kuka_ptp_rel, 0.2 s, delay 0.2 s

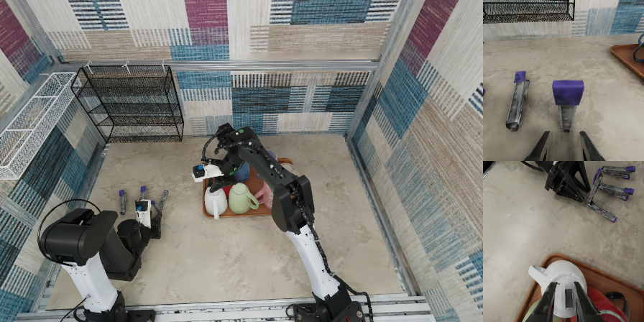R joints 31 139 139 -80 -37 -81, 378 39 138, -21 58 -79, 92 40 5, 20. L joints -7 108 9 78 0 0, 343 258 27, 92 -12 -38, -14 -99 0, 33. Camera -123 -58 883, 64 -1 -77, -3 -100 -2

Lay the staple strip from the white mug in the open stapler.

R: PTP_REL {A1 -0.24, A2 0.25, A3 0.19, A4 0.09, A5 -0.06, A6 0.91}
R: GRIP(21.0)
L: GRIP(34.3)
